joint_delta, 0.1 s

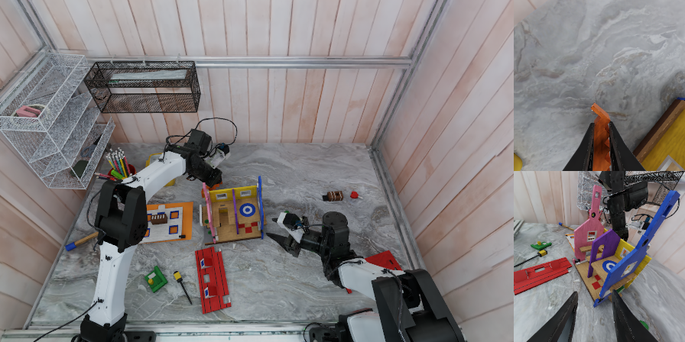R joints 13 75 16 40 -48 -24, 268 -117 141, 46 86 -21, 89 -43 16, 43. L joints -20 134 113 -44 11 17, 505 74 71, 33 -33 -89, -66 -75 3, 21. Camera -124 -62 877, 64 -1 -77, -1 -100 0

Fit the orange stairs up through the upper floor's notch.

R546476491570595617499 L494439527464533481489
